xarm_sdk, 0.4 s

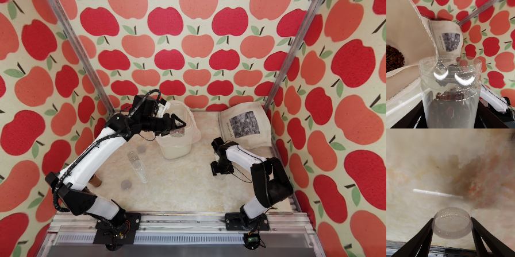R 229 -197 37, -2 2 -100, 17 -98 -3, 64. L 300 17 351, 34 -77 -53, -21 -62 76, 62. Camera -146 -42 877, 64 0 -77, 1 -100 1
right.set_servo_cartesian([229.4, -197.0, 37.5, -178.4, 1.1, 9.8])
right.set_gripper_position(582)
left.set_servo_cartesian([300.0, 17.3, 351.1, 125.0, -22.0, 9.2])
left.set_gripper_position(557)

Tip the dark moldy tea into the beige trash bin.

right.set_servo_cartesian([231.5, -201.2, 13.6, -180.0, 1.1, 8.4])
right.set_gripper_position(475)
left.set_servo_cartesian([346.3, 31.4, 339.9, 130.2, 19.4, 31.9])
left.set_gripper_position(447)
